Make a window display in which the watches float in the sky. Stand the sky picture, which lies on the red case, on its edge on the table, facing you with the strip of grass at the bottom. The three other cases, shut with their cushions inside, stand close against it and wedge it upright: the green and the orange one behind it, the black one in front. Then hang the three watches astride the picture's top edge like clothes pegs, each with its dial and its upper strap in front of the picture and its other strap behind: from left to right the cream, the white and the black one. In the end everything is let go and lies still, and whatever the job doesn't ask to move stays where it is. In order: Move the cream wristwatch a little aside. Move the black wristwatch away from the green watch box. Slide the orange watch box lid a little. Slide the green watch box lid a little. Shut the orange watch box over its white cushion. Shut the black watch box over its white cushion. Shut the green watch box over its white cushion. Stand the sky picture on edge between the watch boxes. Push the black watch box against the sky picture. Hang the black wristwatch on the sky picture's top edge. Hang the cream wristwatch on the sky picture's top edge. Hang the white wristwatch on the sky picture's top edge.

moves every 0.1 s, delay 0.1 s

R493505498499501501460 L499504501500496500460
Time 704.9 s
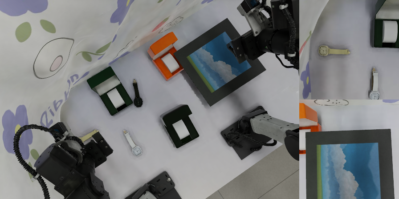C583 R565669315474588540585502552094 L452673238476589538583499556094

R487510495497501501460 L498508502500493500460
R469522489493503503460 L493520505501481502468
R455529485492506505479 L489526508503472504488
R443538482490509507489 L485532510505462507493
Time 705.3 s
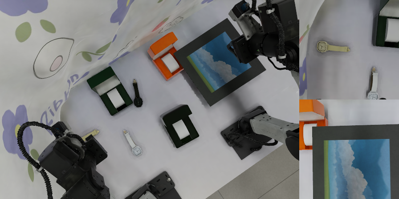C583 R559675311473591533584506554041 L452679238476591532578499562048

R439541482490513508500 L479531511508455511500
R437541484491516508500 L477532511510451514500
R435542485491517509500 L475533511512449516500
R434543484492518509500 L475533509514448517500
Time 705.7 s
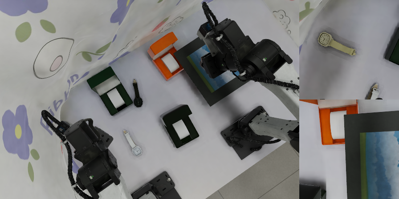C583 R538692300471594519586517548035 L450698241460590516547505588044

R433543482492519510500 L475535509514448518500
R432543481493519511500 L476540508514448518500
R431543480493519511500 L478543507514450519500
R433541481494518511500 L480541504514453519500
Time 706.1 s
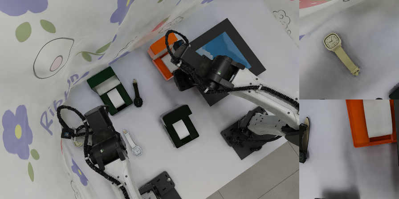C583 R519709290470595512590525536035 L447714243445584499502502600044

R435539481494518512500 L482537503514457520500
R442534483495516511500 L484530501513462519500
R448530485496515511500 L487527499512467518500
R456523489497513510500 L489521497510473516500
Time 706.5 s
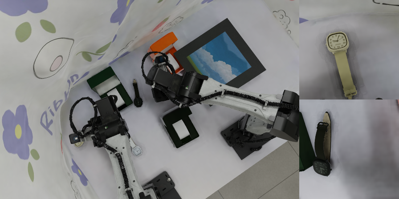C583 R504721282466594509592531525035 L444726244439578486470493595044

R464519491497511508500 L491517495508478514500
R473513495499509506500 L493511495505484512500
R480509498499507505500 L495506495502489510500
R487504500501506504500 L497502495500493508500
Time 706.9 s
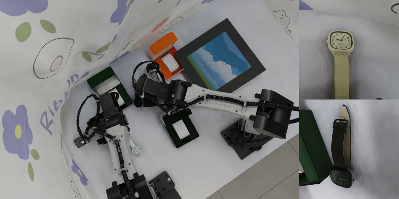C583 R495727278461592508591537516035 L442732245435573480452481586044

R491501502501504503500 L497500494498496506500
R494502502501503502500 L498499494497498505500
R496503502 L498499493496499504500
R497503502 L498499493495499504500
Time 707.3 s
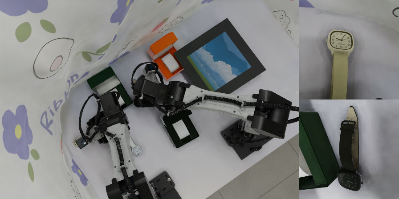C583 R493727278459591508591540514035 L441733245434572479449477583044

R498503502 L498499493495499503500
R498504501 L499500494495499503500
R499503501 L500500494496500501500
R500502500 L501499495497500500500
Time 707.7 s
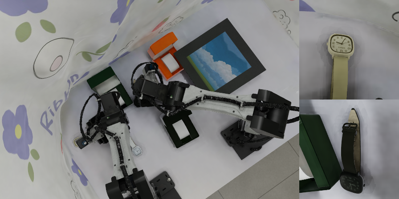C583 R492728278458590509591540513035 L441733245432570478449477583044

L501499495
L501500496
L501500497
L501500498
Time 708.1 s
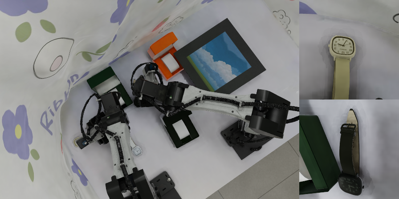C583 R492728279459591510591540512035 L441732244432569476449478583044

hold
hold
hold
hold
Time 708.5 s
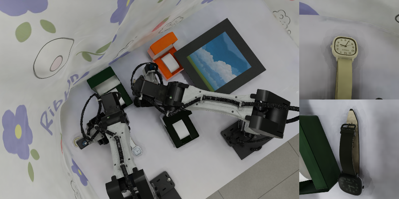C583 R492728279459591510591540512035 L441732243432569476449479583044

hold
R491508511500501500500 L497504497500503500500
R483517522 L495509493500505500500
R481520522 L492511494501505500500
R482512518 L487505502505504502500
R483503513501500504500 L483501510508503503500
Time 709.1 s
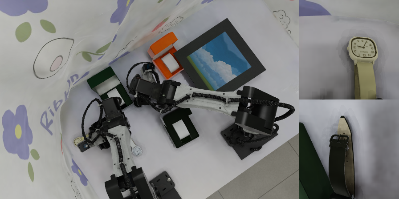C583 R490736281463592509593536511035 L441737238433569473451486586044

R481501511502499505500 L482503510507502502500
R483502510501499504500 L484504508506502502500
R487501509501499503500 L487504507505501501500
R490500508 L492504506504502501500
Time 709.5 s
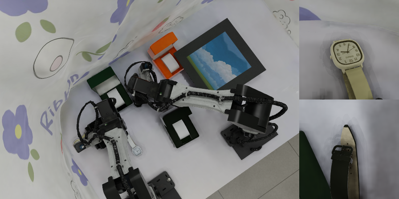C583 R488738282461592510592538511035 L437738239431569476452481586044

R492498508 L495503505503502500500
R492495508501499503500 L496503507503502500500
R492495507 L496502508504501500500
R493495507 L496501508504501500500
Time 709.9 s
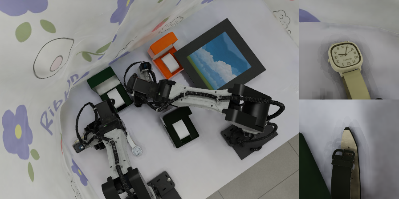C583 R487739282461591510592538511035 L437738239431569476452482586044

R494495507 L497502507503501500500
R495496505 L498502505
R497498502 L499502503
L500501501
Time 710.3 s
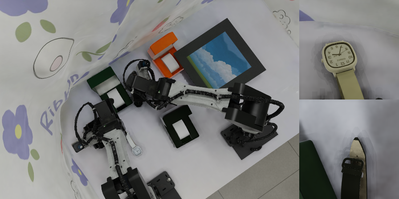C583 R485738284459590511591540512035 L436738240431569479453479586044

hold
hold
hold
R500500499499500500495 L500501499500500500495
R500500499499500500495 L500500499500500500495
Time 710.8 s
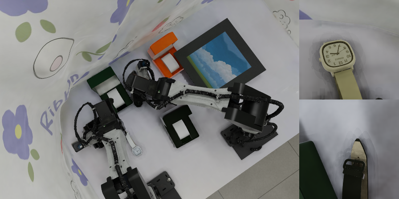C583 R485738284459591511591540512033 L436739241431569479453479586042

R500500499499500500492 L500500499500500500492
R500500500500500500492 L500500499500500500492
R501500500500500500492 L500500499500500500492
R501500500500501500492 L500500500500500500492
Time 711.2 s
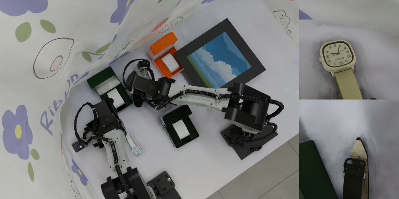C583 R485738284459591511591540512022 L436739240431569479453480586032

R501500500500501500492 L500500501500500500492
R501500500500501500492 L500500500500500500492
R501500500500500500492 L500500500500500500492
R501500500500500500493 L500500500500500500492
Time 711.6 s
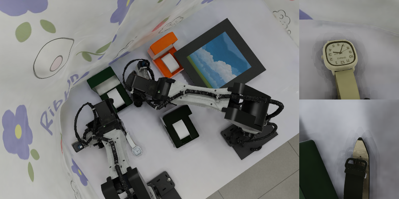C583 R485738284459590511591540512016 L436739240431569479453479586022

R501500500500500500494 L500500500500500500492
R501500500500500500494 L500500500500500500492
R501500500500500500495 L500500500500500500493
R501500500500500500506 L500500500500500500494
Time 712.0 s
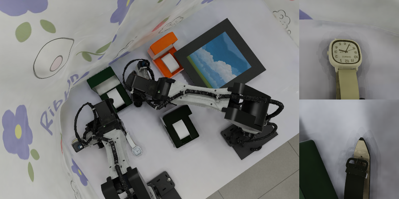C583 R485738284459590511591540512013 L436739240431569479453479586015

L500500500500500500495
L500500500500500500506
R508479502 L507479502
R514458504 L514458505
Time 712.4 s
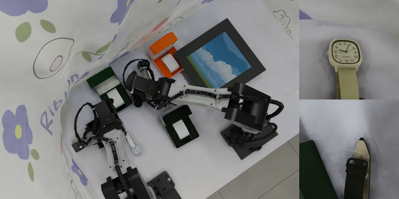C583 R485738284459590511591540512013 L436739240431569479453480586014

R514459504 L513458505
R509463502 L509464505503499502500
R505476498 L505478498
R506488496 L504487496
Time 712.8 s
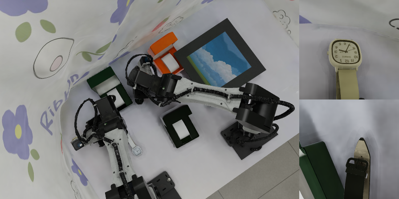C583 R487731286458590511591541511013 L438732242431570480454480586014

R506490497 L502487498
R504489497 L502487500
R502488498 L501487502502499502500
R500488499 L500488503502499502500
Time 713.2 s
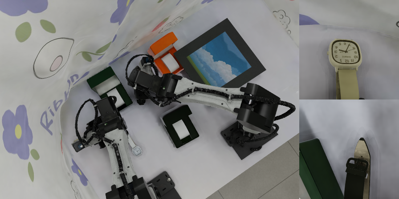C583 R489730286460591511592539511013 L439731241432570478453481586014

R499492499 L499492502
R499497499 L499497500
hold
R499502499
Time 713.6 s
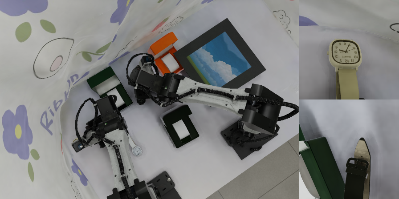C583 R489727286459590511591540512013 L439729242432570478452479585014

hold
hold
hold
hold
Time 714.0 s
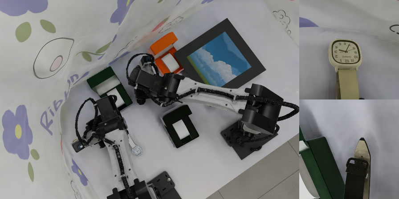C583 R489727286459590511591540512013 L439728241431569478452479585014

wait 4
R504496496501500499500 L500500500500503499500
R508489492502499498500 L501500499500505499500
R525473494505499497500 L502500498500510498500
R541457496507499496500 L503501497501514497500
R558451514508503496500 L505503496500519496500
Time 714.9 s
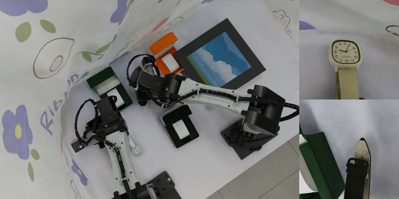C583 R491724284459591511591539513013 L439727241430569481456479587014

R572461529508506493500 L506505499501522494500
R583484544504510489500 L506506500501526494500
R588501550501512486500 L505506501501529494500
R587510548498511486500 L506507502502532495500
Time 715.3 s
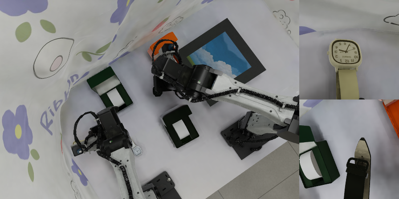C583 R508707294458589520591541509013 L442726238430571493472482594014

R583510543496509488500 L506507505502534495500
R579510541494506491500 L507507507503536496500
R575511539493504493500 L508506509504537497500
R571510539495501494500 L510506510504538499500
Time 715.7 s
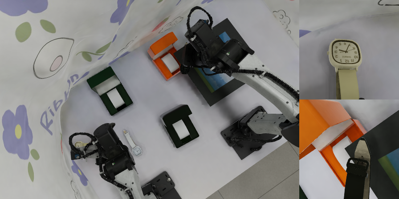C583 R533707313470592524594533493013 L443728234435575511497483599014

R566507540497499496500 L511505512505540501500
R560503545499497496500 L512504513506540502500
R557502550501497496500 L512503513507539503500
R557502551503497496500 L513503515508538504500
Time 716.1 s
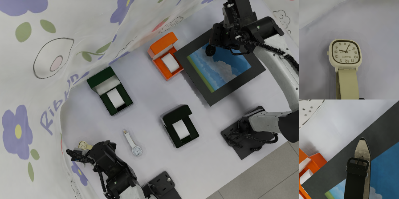C583 R556706330475593526594530486013 L446730230443577529525483595014

R558504549504497496500 L513503516508537505500
R560506549504498497500 L513504517508533506500
R561509549504500497500 L512504517509530506500
R559519549504503500500 L509505518510524506500
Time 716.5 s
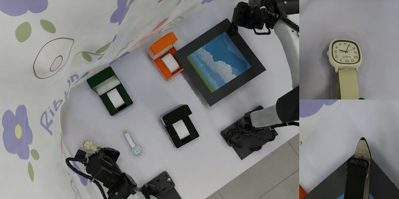C583 R577705347479592533595527484013 L449734229452577542547482586014

R557528549503505502500 L505506518510518506500
R537546541499508508500 L502505518509514506500
R518559534496509514500 L500504517509510505500
R495561519494508516500 L499502515508508505500
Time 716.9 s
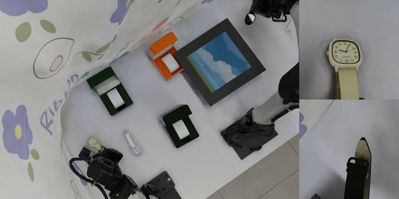C583 R594714360480592533592529475013 L451738230456575549557481580014

R483558509493508516500 L501503512508507503500
R485551502494507513500 L502503511507507502500
R489546501496505509500 L503502510506507502500
R493538502498504506500 L504502509506507501500
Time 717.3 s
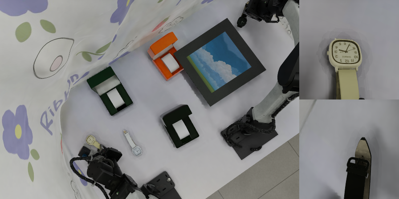C583 R593729363471591529587538468013 L450738231455573551559480579014

R495531501499503504500 L505502508505506501500
R496523501499502503500 L505502508505506501500
R496519499499502503500 L505502508505506501500
R496518498498502503500 L505501508505506500500
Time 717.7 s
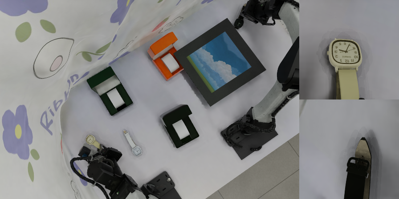C583 R592734364470590531586539467013 L450738232454572553560481578014

R496518496497502503500 L504500508504505500500
R496517495497501503500 L504499507503504500500
R496517495497501503500 L503499505502503500500
R497515495497501503500 L502500502
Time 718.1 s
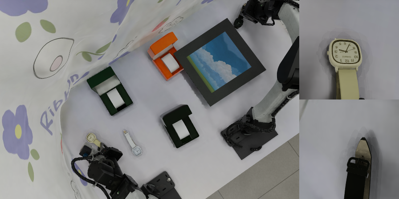C583 R592735364470590531585540466013 L450739233456570556562478575014

R498510497498501502500
R499503500
hold
hold
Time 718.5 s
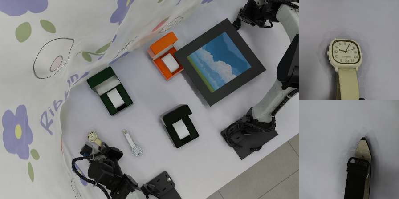C583 R591738363468590529584541464013 L451739234458570558563477574014

hold
hold
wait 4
R500500500499500500540 L499499499500499500540
R500500500499500500540 L499499499500499500540
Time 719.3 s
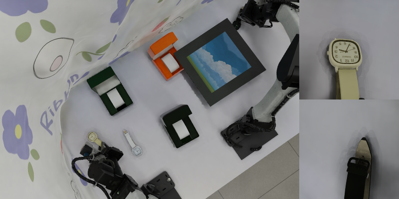C583 R591738363468590529584541464030 L451739234458570558563477574030

R500500500499500500533 L499499499500499500533
R500500500500500500512 L499499499500499500511
R500500500500500500506 L499499499500499500506
hold
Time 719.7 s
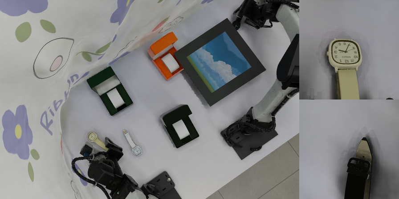C583 R591738363468590529584541464063 L451739234458570558563477574062

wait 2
R503493497 L502496497
R505486495 L504493494
R500468489499501500500 L509482487
R496450483499502500500 L513474481500499499500
